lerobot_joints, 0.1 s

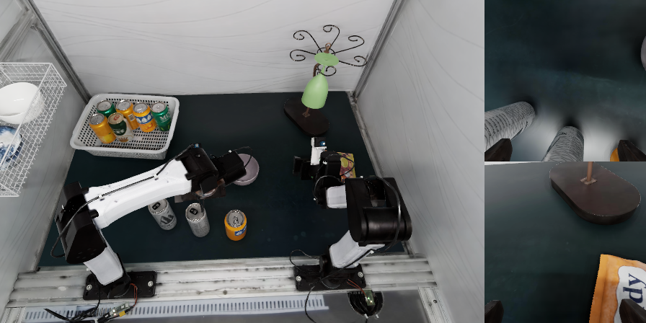R joints -2 91 23 38 -5 2, 383 -296 60, 87 8 -49, 4 -100 -8, 89. L joints -61 99 87 -78 -28 -67, 227 73 167, 41 22 -88, 17 -97 -17, 85. Camera -151 -40 892, 54 -2 -84, -4 -100 0
{"right_j1.pos": -1.7, "right_j2.pos": 90.6, "right_j3.pos": 23.3, "right_j4.pos": 37.9, "right_j5.pos": -5.4, "right_j6.pos": 2.3, "right_grip.pos": 100, "left_j1.pos": -60.5, "left_j2.pos": 98.8, "left_j3.pos": 87.4, "left_j4.pos": -77.7, "left_j5.pos": -28.2, "left_j6.pos": -67.4, "left_grip.pos": 96}

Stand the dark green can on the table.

{"right_j1.pos": -1.7, "right_j2.pos": 90.6, "right_j3.pos": 23.3, "right_j4.pos": 37.9, "right_j5.pos": -5.4, "right_j6.pos": 2.3, "right_grip.pos": 100, "left_j1.pos": -54.5, "left_j2.pos": 95.4, "left_j3.pos": 86.6, "left_j4.pos": -75.1, "left_j5.pos": -28.9, "left_j6.pos": -61.4, "left_grip.pos": 97}
